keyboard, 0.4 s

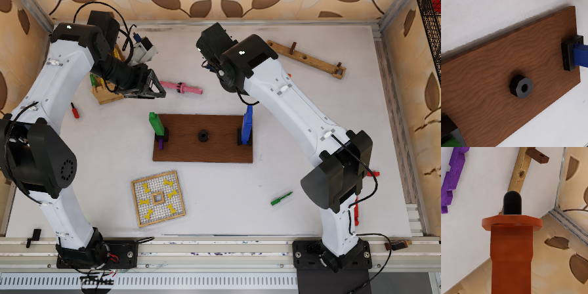R 112 627 415, 48 69 55, 7 -65 76, 18. L -166 687 382, 62 78 -4, 76 -61 -23, 42. Camera 856, 0 94 33, 100 0 0

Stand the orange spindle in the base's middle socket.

R> a36 f11 s13 k5 q14 l8 x18
